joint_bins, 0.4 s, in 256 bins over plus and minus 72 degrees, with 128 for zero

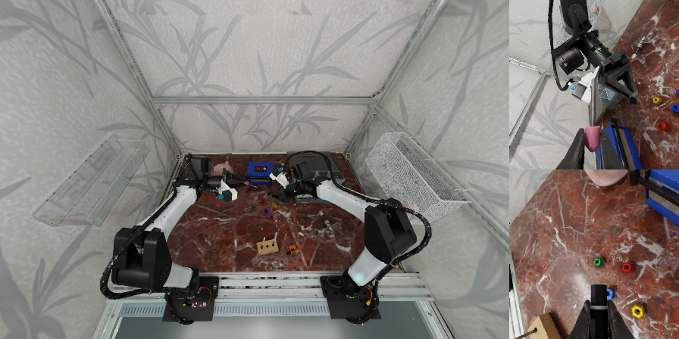R joints 26 102 71 -25 -38 -7, 344 -25 127, 13 74 -66, 73 -52 -44, 14. L joints -7 87 63 -17 71 103, 332 101 253, 12 -97 -21, -48 13 -87, 13. Camera -45 55 798, 63 1 -77, 0 -100 -1

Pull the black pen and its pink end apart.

125 148 122 163 136 104 0 128 128 128 128 128 128 0
